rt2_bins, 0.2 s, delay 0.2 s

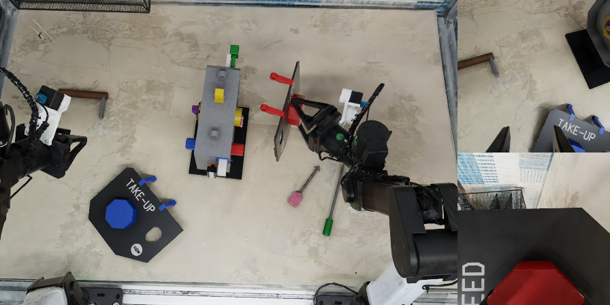R 412 -159 119, 69 70 -19, -10 -16 -98, 62. L 301 286 212, 56 -35 -75, -41 -90 12, 33. Camera 33 -11 1002, 30 0 -95, 3 -100 1

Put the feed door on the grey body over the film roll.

0 128 138 128 130 127 131 196 128 128 128 128 128 128 166
